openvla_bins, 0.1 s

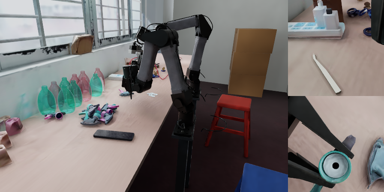R -27 -161 1182, -46 89 0, -55 -28 79, 0. L -64 -93 1180, 1 -24 97, 99 14 3, 31. Camera 428, 0 -94 -34

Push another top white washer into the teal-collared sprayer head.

131 126 135 128 128 127 0 128 128 128 128 128 128 0
